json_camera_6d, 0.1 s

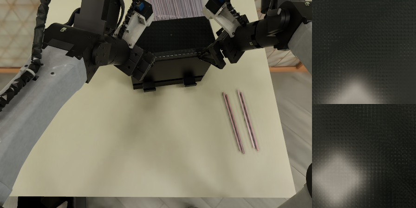R 145 -154 572, -54 -7 84, 61 -73 33, 91. L -49 -126 550, 35 -16 92, 79 58 -20, 91. Camera 641, 4 -37 -93
{"right": {"position": [0.145, -0.154, 0.572], "rotation": [-0.587, -0.685, -0.431, 0.606, -0.725, 0.327], "gripper": 0.091}, "left": {"position": [-0.049, -0.126, 0.550], "rotation": [0.499, -0.801, -0.331, 0.791, 0.577, -0.204], "gripper": 0.091}}

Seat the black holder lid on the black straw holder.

{"right": {"position": [0.144, -0.152, 0.569], "rotation": [-0.588, -0.683, -0.433, 0.601, -0.727, 0.332], "gripper": 0.091}, "left": {"position": [-0.050, -0.128, 0.549], "rotation": [0.496, -0.800, -0.338, 0.792, 0.576, -0.201], "gripper": 0.091}}
